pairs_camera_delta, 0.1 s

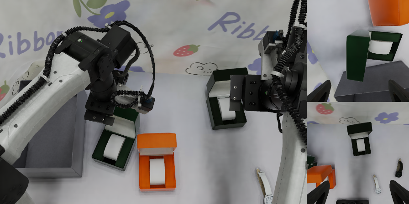R 216 -15 589, 1 -1 100, 100 4 -1, 94. L -107 9 718, 4 38 92, -25 90 -36, 90. Camera 826, 0 -44 -90

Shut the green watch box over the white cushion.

L: position x=+9 y=-1 z=+2 rotation rx=+0.2 ry=+0.6 rz=+3.3 grip=-1
